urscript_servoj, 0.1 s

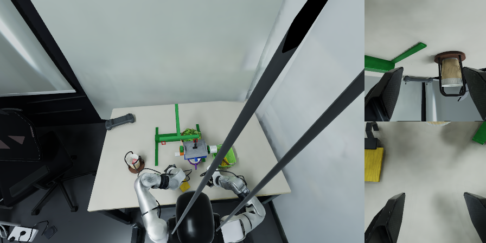R joints -29 -54 15 -21 73 67 -6, 279 -116 52, 47 44 -77, 58 -80 -11, 66. L joints -104 41 -112 -20 24 52 -81, 312 131 99, 46 47 -76, -71 71 1, 68. Camera -59 41 1023, 62 -3 -78, -6 -100 -1
servoj([-0.5092, -0.9445, 0.2675, -0.3633, 1.2704, 1.1698, -0.1057]) # right
rq_move(51) # right
servoj([-1.8170, 0.7143, -1.9585, -0.3561, 0.4155, 0.8995, -1.4197]) # left
rq_move(43) # left

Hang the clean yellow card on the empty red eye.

servoj([-0.5097, -0.9519, 0.2533, -0.3696, 1.2482, 1.1410, -0.0664]) # right
rq_move(50) # right
servoj([-1.8197, 0.5913, -1.9969, -0.3940, 0.3596, 1.0055, -1.3701]) # left
rq_move(45) # left
